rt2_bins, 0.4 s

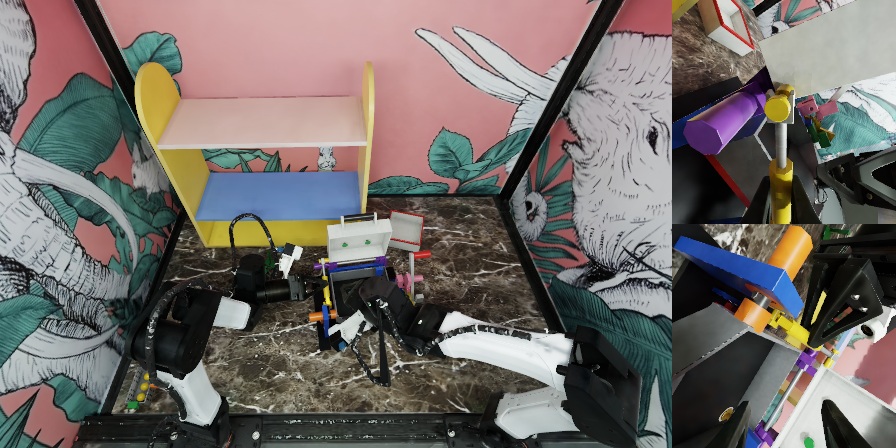R 265 0 155, 65 47 -59, 30 56 78, 49. L 315 73 123, 24 -96 -16, -40 -25 88, 13. Camera -112 36 878, 64 0 -77, -1 -100 0

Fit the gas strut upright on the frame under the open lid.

0 128 128 128 128 128 128 119 127 130 128 131 128 123 255
